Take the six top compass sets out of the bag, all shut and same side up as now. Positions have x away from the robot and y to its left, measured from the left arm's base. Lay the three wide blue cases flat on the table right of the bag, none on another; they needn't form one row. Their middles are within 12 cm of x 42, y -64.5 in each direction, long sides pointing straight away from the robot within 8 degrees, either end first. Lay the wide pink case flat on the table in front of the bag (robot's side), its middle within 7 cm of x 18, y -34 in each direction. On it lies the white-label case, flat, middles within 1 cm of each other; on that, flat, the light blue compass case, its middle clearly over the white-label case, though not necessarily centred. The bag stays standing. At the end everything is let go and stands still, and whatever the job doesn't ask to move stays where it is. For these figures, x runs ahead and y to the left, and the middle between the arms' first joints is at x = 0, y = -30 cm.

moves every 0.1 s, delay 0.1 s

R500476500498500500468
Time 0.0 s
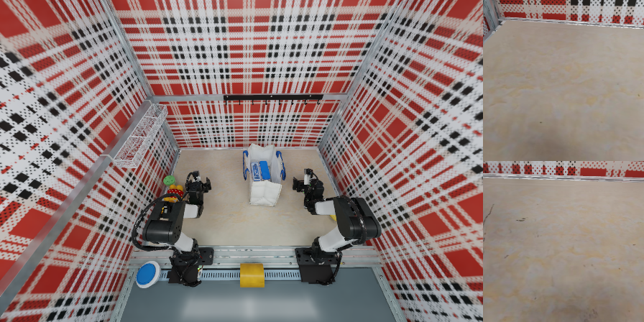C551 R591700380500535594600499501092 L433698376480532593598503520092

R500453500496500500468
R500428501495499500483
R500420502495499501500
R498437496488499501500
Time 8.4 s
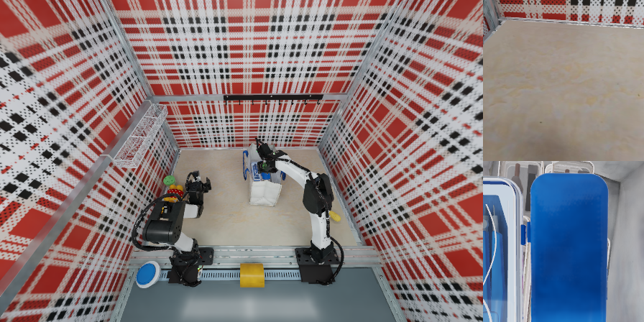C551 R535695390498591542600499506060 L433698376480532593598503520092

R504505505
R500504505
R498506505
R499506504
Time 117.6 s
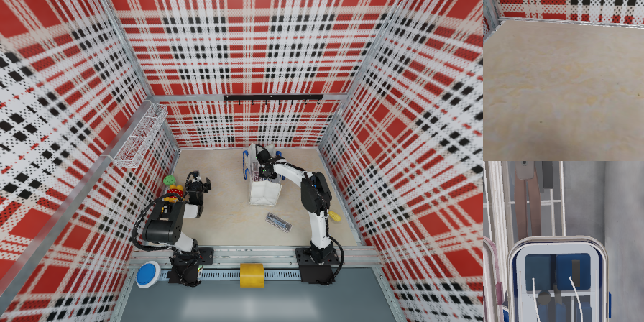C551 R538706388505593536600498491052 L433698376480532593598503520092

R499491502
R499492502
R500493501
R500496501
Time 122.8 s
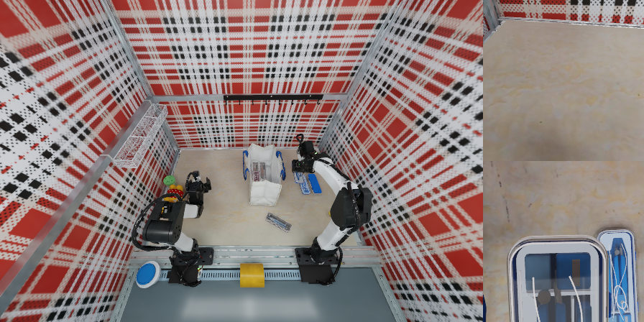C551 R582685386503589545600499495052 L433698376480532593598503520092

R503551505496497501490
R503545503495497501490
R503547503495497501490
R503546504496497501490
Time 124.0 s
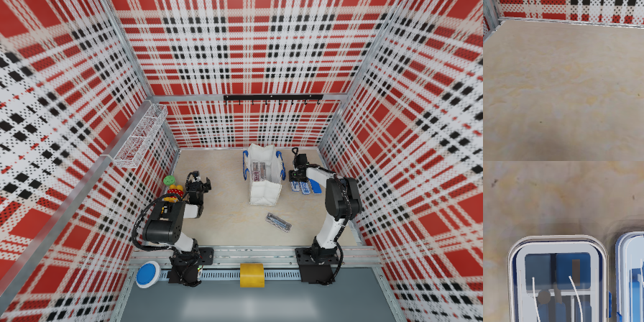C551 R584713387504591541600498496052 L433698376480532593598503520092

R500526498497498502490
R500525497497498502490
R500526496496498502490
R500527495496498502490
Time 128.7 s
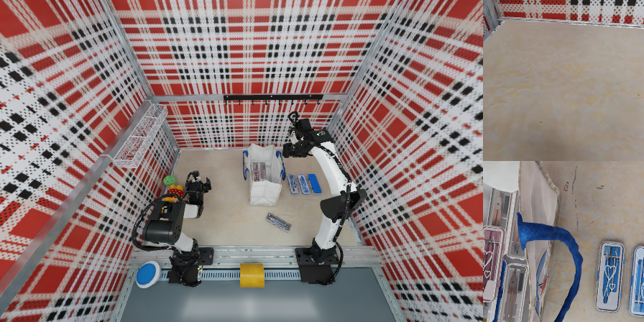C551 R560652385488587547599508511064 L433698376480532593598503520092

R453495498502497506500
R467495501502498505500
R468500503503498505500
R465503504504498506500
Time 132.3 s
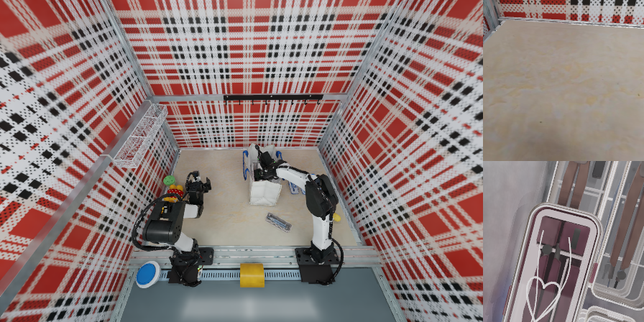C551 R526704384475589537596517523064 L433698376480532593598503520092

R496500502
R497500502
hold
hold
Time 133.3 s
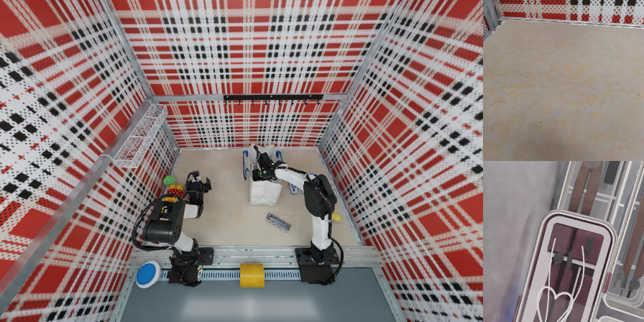C551 R524706384474589539596518523064 L433698376480532593598503520092

R499512503
R501506504
R501502504
R506501502502505496500
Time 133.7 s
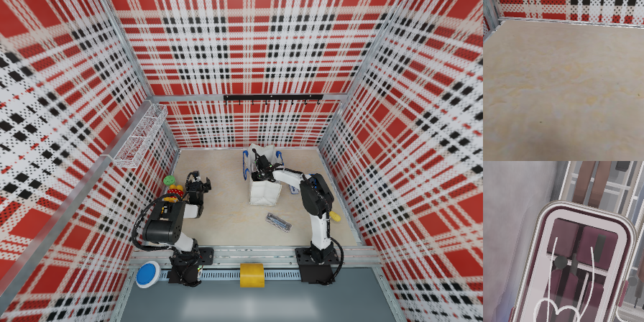C551 R523711384475589538596517523064 L433698376480532593598503520092

R509500500501509492500
R511500498501512490500
R513500497501513489500
R514498497501514488500
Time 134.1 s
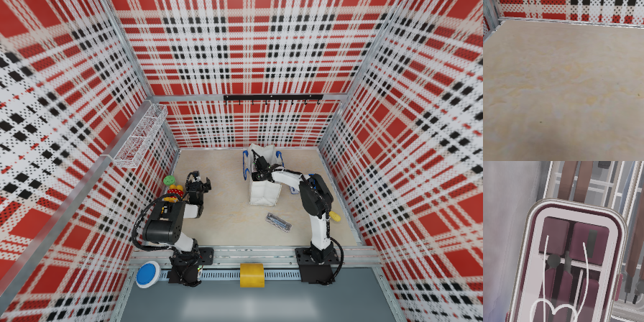C551 R524712384482590541598512517064 L433698376480532593598503520092

R514496498501514488500
R512495499501512490500
R509496500501508493500
R507496500501505496500
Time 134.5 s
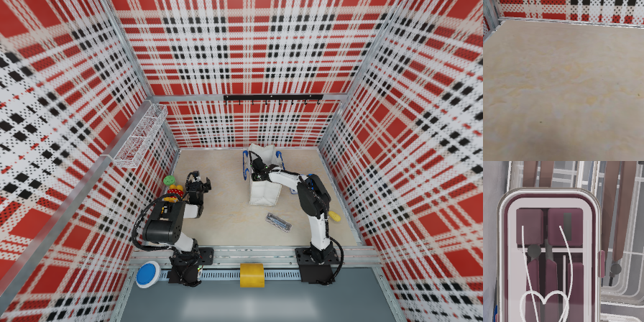C551 R527712383496590543600502506064 L433698376480532593598503520092

R505496501500503497500
R505495501
R504495501
R503496501
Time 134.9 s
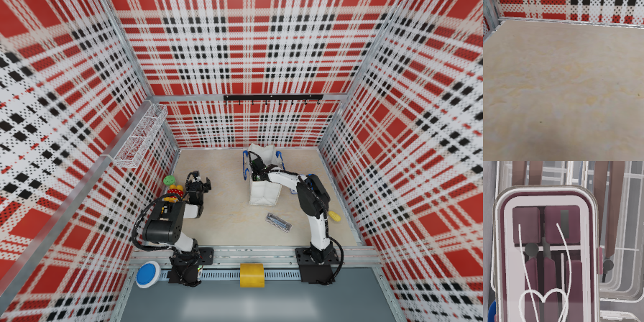C551 R528712383499590543600500503064 L433698376480532593598503520092

R502497501
R502499501
hold
hold
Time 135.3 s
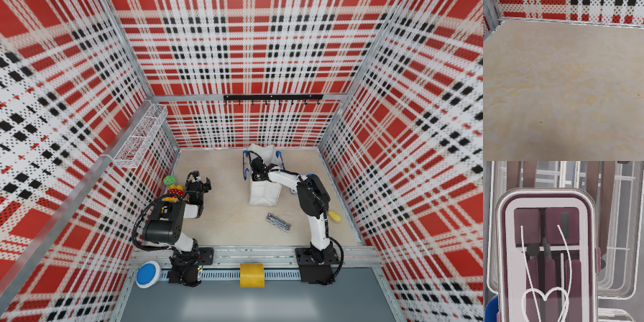C551 R528711383500590543600499502064 L433698376480532593598503520092

hold
R500500501500497501500
R499500501500495501500
R498500500500495501500
R497500499500495501500
R497500499500496502477
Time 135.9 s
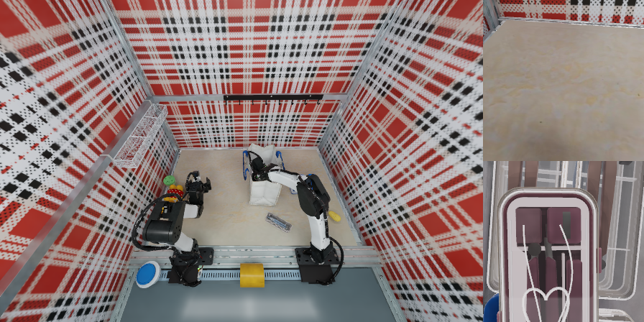C551 R528711383500590543600498504064 L433698376480532593598503520092

R497500499500497502477
R498500499500497502487
R498500499500498502489
R499500499500499502489
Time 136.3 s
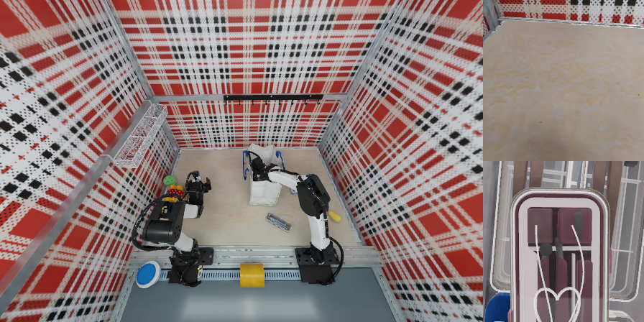C551 R528711383499590543600498506052 L433698376480532593598503520092

R499500499500499502489
R500492499
R501485499
R502478499
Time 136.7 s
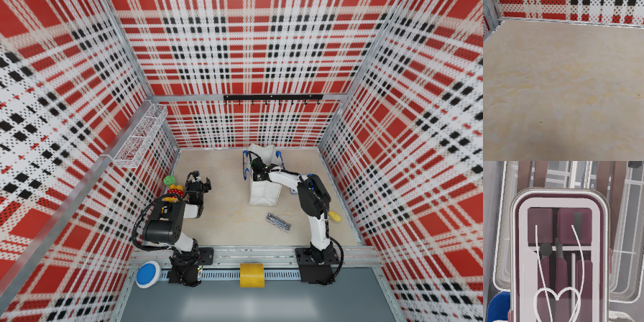C551 R528711383498590543600499507052 L433698376480532593598503520092

R502471499
R502471499
R501473501
R501475503503501500490
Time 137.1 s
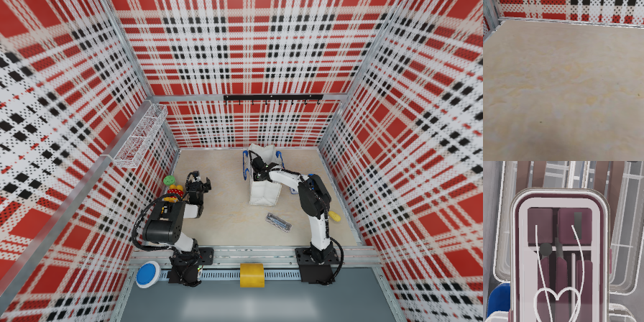C551 R528710382498591541600499508052 L433698376480532593598503520092

R501477504503501500490
R500477505504501500490
R499477505504501501490
R500480505504501501490
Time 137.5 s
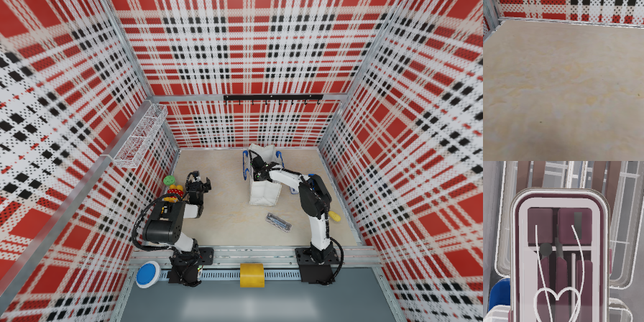C551 R528708382498591540600499508052 L433698376480532593598503520092

R501486503503501500490
R502494502
R502500501
R502503500
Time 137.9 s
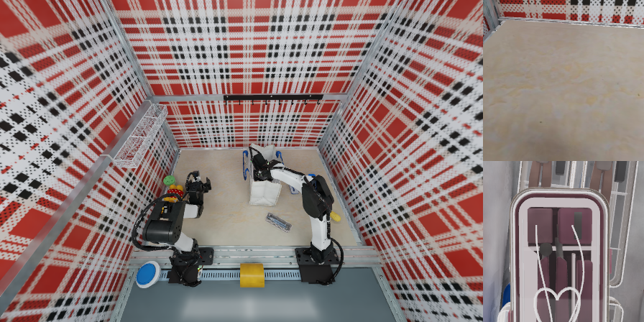C551 R528703383497590543600500508052 L433698376480532593598503520092

R501503500
R500503500
R500503500
R499503500
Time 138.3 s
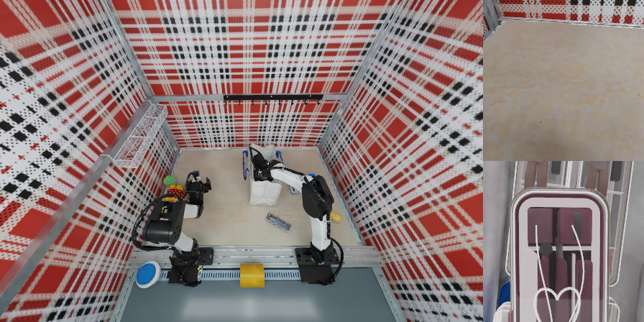C551 R528703383498590543600499507052 L433698376480532593598503520092

R499503500
R499503500
R499503500
R499503500
R499479501
R499455501
R499434501
R501427497
R504432487498498498490
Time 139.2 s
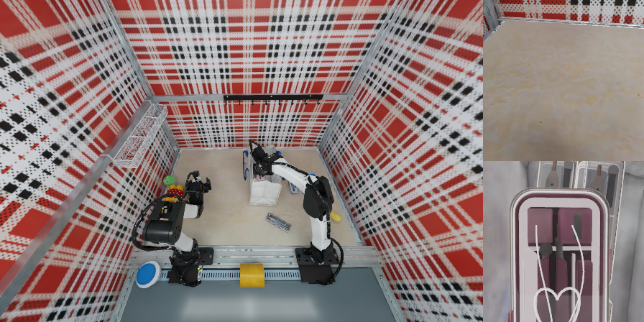C551 R526687386495588547600502507052 L433698376480532593598503520092

R506439479497495497490
R505446472498491498490
R504447468500487499490
R498450456502483500490
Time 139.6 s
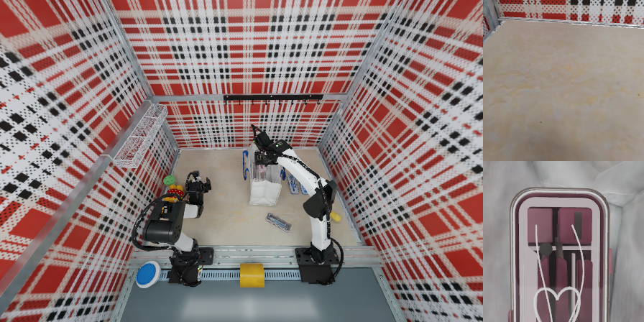C551 R527664385492586551599504510052 L433698376480532593598503520092

R492446447505481503490
R488454442503477502490
R488469444500475500490
R491490460497479497490
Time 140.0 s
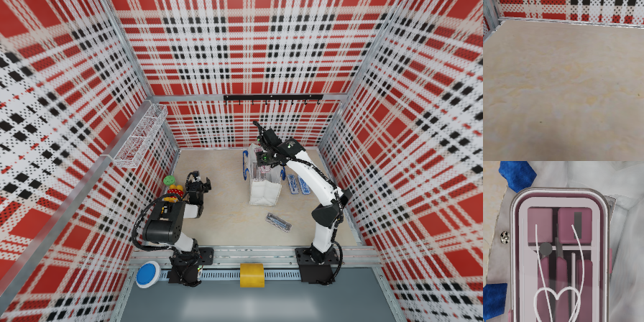C551 R525647371481582554596505527052 L433698376480532593598503520092

R490504462494480495490
R489509458494479494490
R489506455495479495490
R490503450496478497490
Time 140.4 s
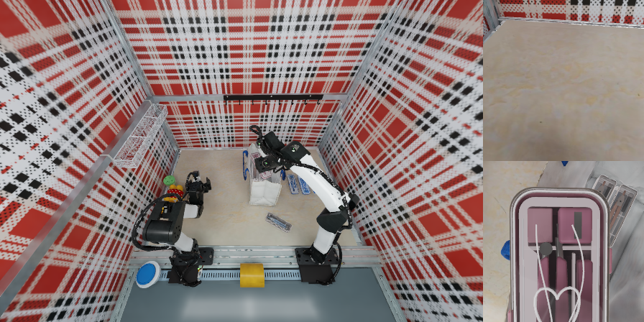C551 R522647360475584548590502544052 L433698376480532593598503520092

R491503450497478498490
R491506455497480498490
R489514458497480498490
R489522461497481498490
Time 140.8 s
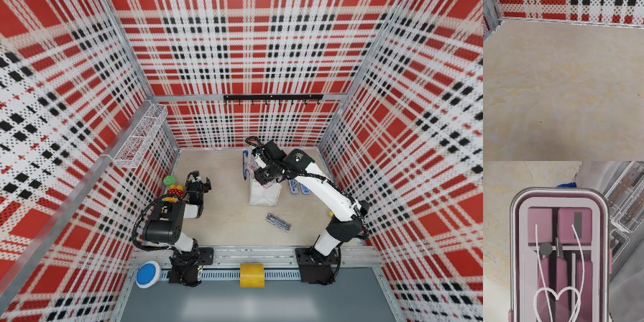C551 R520648346470586540580500560052 L433698376480532593598503520092

R489525464497482498490
R488526469499485501490
R486527474500488503490
R487532474500490504490
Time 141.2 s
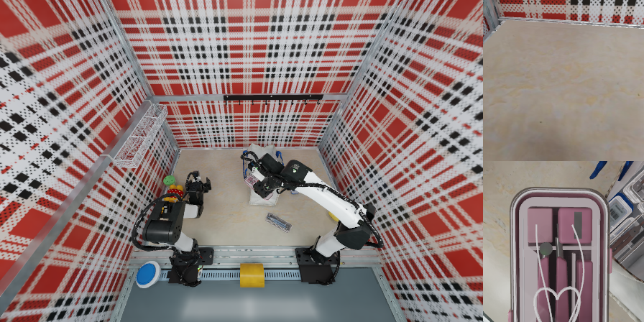C551 R519658335470590532570498571052 L433698376480532593598503520092

R487521482500493504490
R487523486501494505490
R487526488501494505490
R489536485500493504490
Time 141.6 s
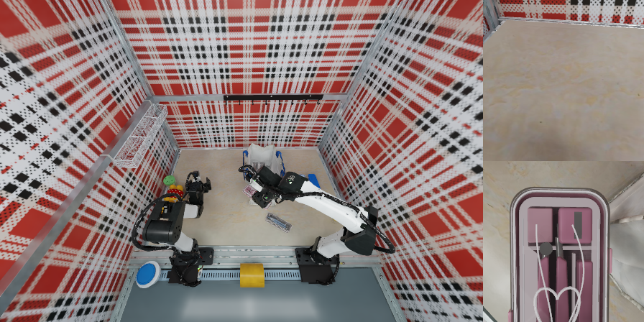C551 R518668329469590530566498575052 L433698376480532593598503520092

R490526488500495504490
R488525489501495505490
R487526488501494506490
R489535485500493505490
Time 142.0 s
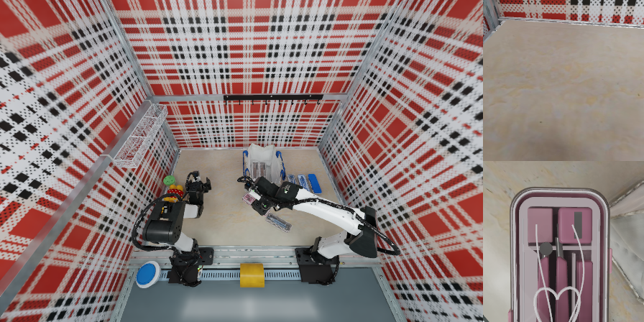C551 R517679325468591528563498578052 L433698376480532593598503520092

R490527489500495504490
R488527489500495504490
R486528488500494505490
R488537485500493504490
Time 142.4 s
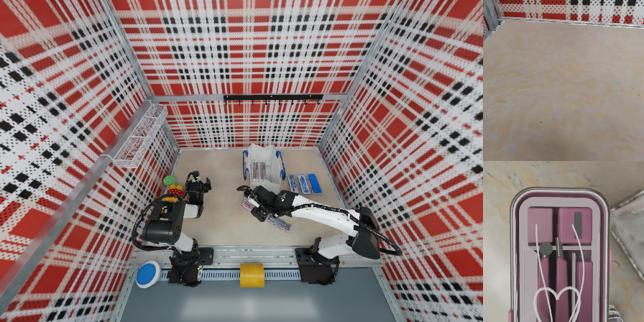C551 R516690322467591527560498580052 L433698376480532593598503520092

R491530488499495503490
R490530488499494504490
R488533488500494504490
R489543484499493502490
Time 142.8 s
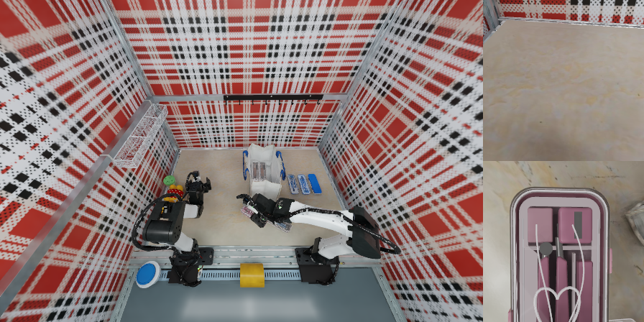C551 R515699318465590526557498582052 L433698376480532593598503520092

R491536486498494501490
R490531490499495502490
R490526493499496503490
R492527492499496503490
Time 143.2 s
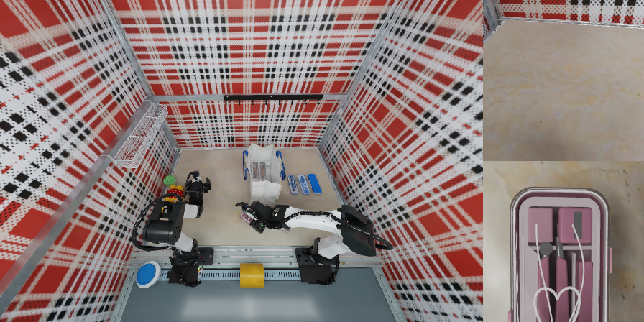C551 R515710315465591524553498585052 L433698376480532593598503520092

R495527492498497502490
R495523493498497502490
R495519494498497502490
R495516494498497502490
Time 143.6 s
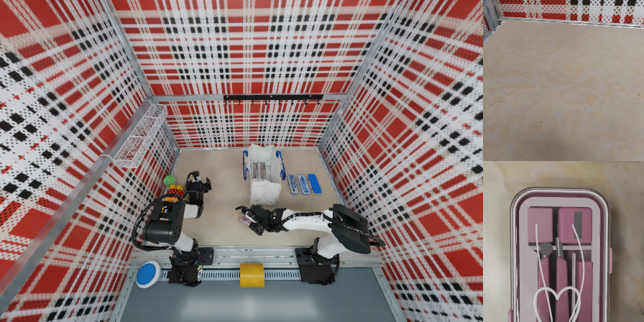C551 R514716315464590524553498585052 L433698376480532593598503520092

R497516493498497501490
R498516493498497500490
R499517492498497500490
R499517492498497500490
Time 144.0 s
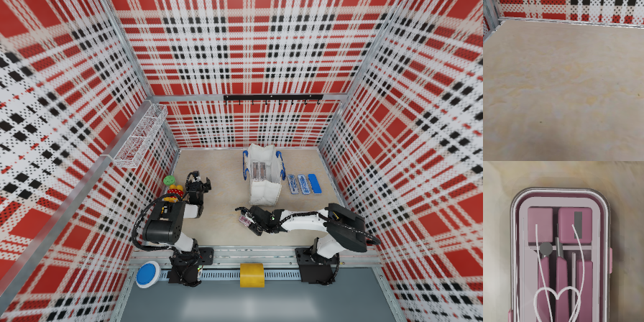C551 R513719315463590525552498585052 L433698376480532593598503520092

R500513492498497500490
R500510493498498500490
R500508493498498500490
R501508493498498500490
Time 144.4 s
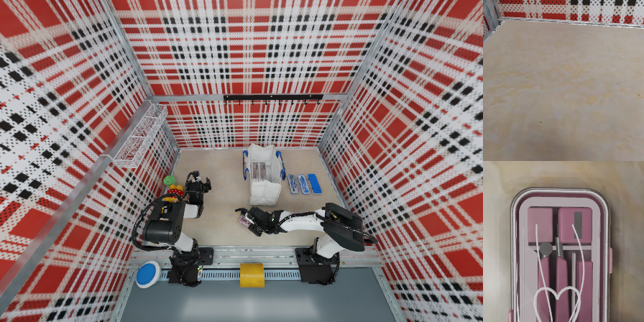C551 R513721315463589525552498585052 L433698376480532593598503520092

R501509493497498499490
R502509493497498499490
R502508494497498499490
R501505495
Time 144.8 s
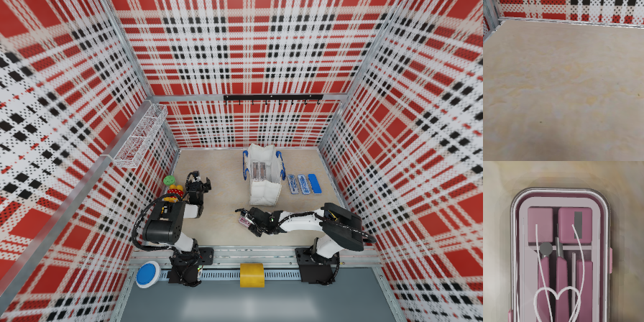C551 R513721314463590524552498586052 L433698376480532593598503520092

R501504495
R501504495
R501504496
R501504496
R501504496
R501504496
R501503496
R501503496
R501503496
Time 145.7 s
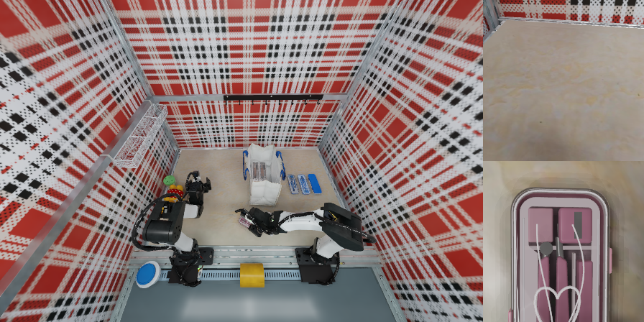C551 R513722314463589524551498586052 L433698376480532593598503520092

R501503496
R502503496
R501502498
R500501499499500500490
R500501499499500500514
R500501499499500499513
R501501500500500499510
R500496504
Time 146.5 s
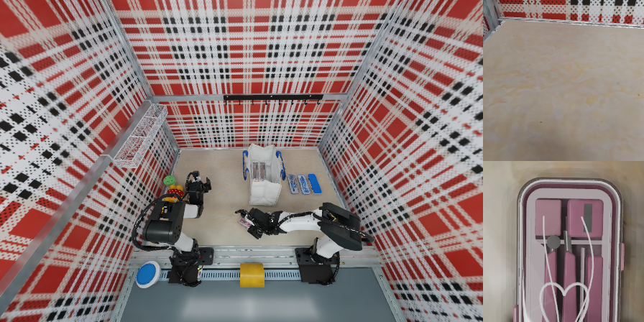C551 R513723313462590521549501587064 L433698376480532593598503520092

R500494506503502500500
R500494506503502500500
R504483504503502500500
R506471502
R509459499
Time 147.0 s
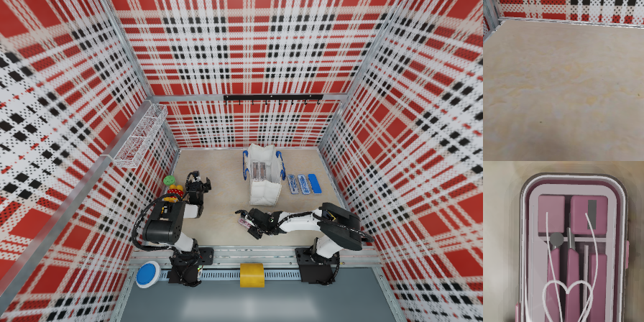C551 R513723312463591520549501587064 L433698376480532593598503520092

R508452499502502501500
R505464501
R505479503
R505492502501502498500
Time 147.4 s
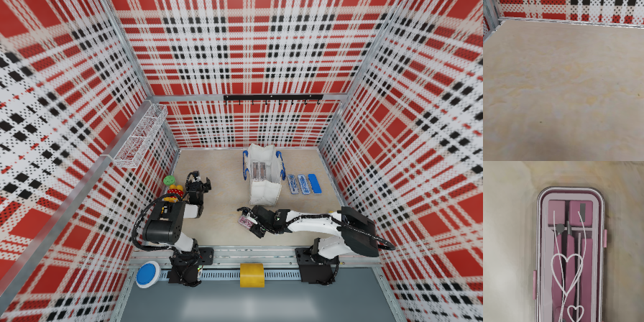C551 R514712311461590521549501587064 L433698376480532593598503520092

R503494503
R500492504
R499492505503501501500
R498491505503501501500
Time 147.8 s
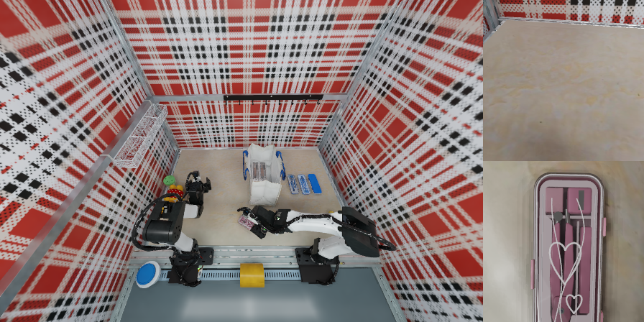C551 R516712311463591520550501587064 L433698376480532593598503520092

R497491505503501502500
R497492504
R499496502
hold
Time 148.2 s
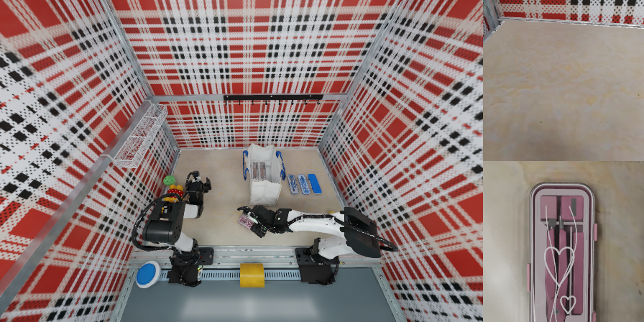C551 R516710312463590523550499586064 L433698376480532593598503520092

hold
hold
R514499501499500499500
R529498503
R534499503498500498500
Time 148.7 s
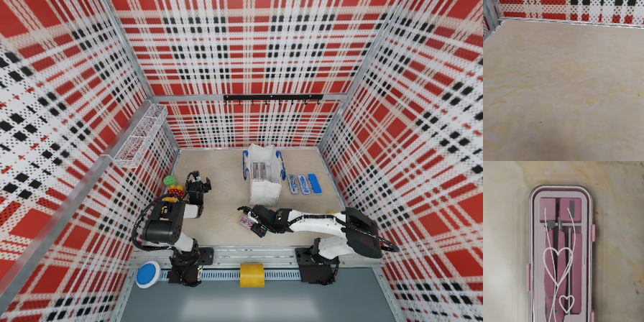C551 R516709312462589524551499586064 L433698376480532593598503520092

R544503501497499496500
R546507499496498494500
R543510496495497494500
R543509495495496494500
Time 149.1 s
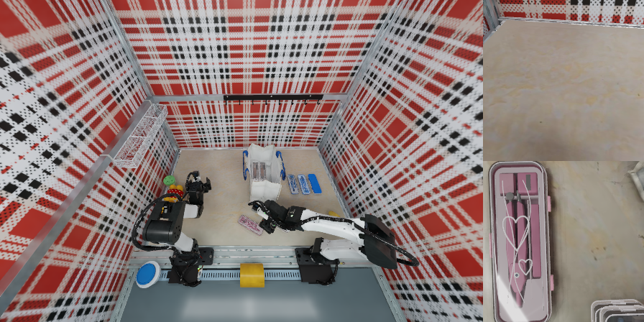C551 R528706316462589526555498584064 L433698376480532593598503520092

R540509494494495494500
R540509494494495494500
R529509491495495495500
R524512490494495495500
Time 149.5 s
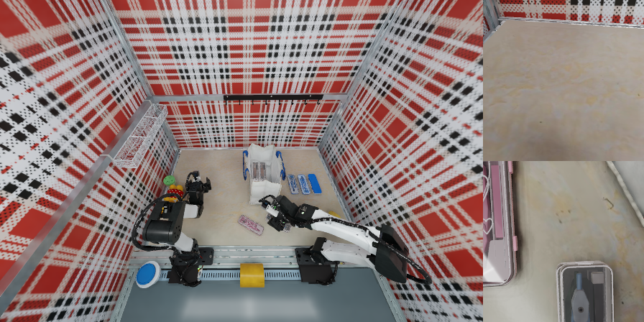C551 R539705318464590526556498583064 L433698376480532593598503520092

R522514490494495496500
R522514491494496496500
R520512491495496497500
R515511491495496497500
